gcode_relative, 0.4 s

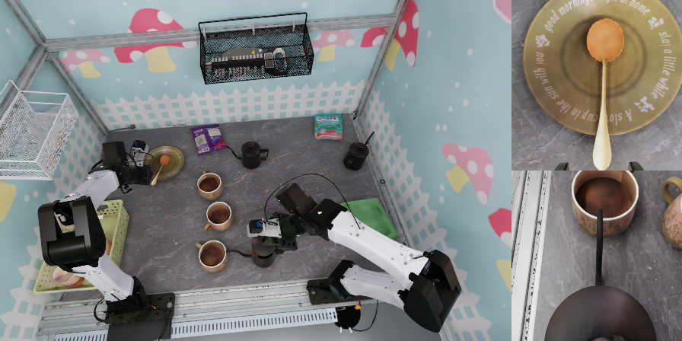R 130 -84 146, -2 64 -77, 100 4 0, 15. L 440 321 93, 56 -12 -82, -24 -97 -1, 35. Camera -137 -48 933, 55 -3 -84, -8 -100 -2

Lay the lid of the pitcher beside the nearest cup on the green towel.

T1 G91 G1 X5.3 Y-19.0 Z6.9 A-0.3 B0.2 C-4.3 S0.0
T2 G91 G1 X0.0 Y0.0 Z0.0 A0.0 B0.0 C0.0 S36.0
